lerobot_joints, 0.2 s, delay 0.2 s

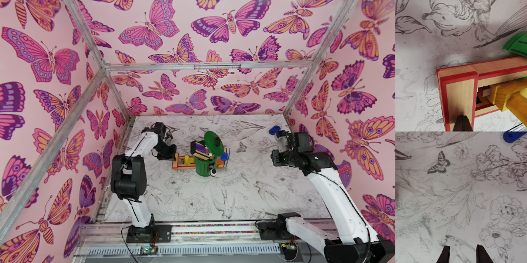R joints 5 61 64 -59 3 0, 271 -289 218, 56 1 -83, 6 -100 3, 26. L joints -6 107 82 -63 23 -5, 342 201 87, -2 -39 -92, -2 -92 39, 0. Camera -105 73 888, 62 0 -78, -2 -100 -1
{"right_j1.pos": 5.5, "right_j2.pos": 61.0, "right_j3.pos": 64.1, "right_j4.pos": -58.7, "right_j5.pos": 2.8, "right_j6.pos": 0.2, "right_grip.pos": 28, "left_j1.pos": -5.9, "left_j2.pos": 106.9, "left_j3.pos": 81.8, "left_j4.pos": -63.2, "left_j5.pos": 22.7, "left_j6.pos": -5.5, "left_grip.pos": 0}

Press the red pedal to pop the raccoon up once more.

{"right_j1.pos": 4.9, "right_j2.pos": 59.4, "right_j3.pos": 62.6, "right_j4.pos": -58.2, "right_j5.pos": 0.8, "right_j6.pos": -0.3, "right_grip.pos": 27, "left_j1.pos": -6.9, "left_j2.pos": 105.1, "left_j3.pos": 86.3, "left_j4.pos": -68.0, "left_j5.pos": 23.9, "left_j6.pos": -7.1, "left_grip.pos": 0}
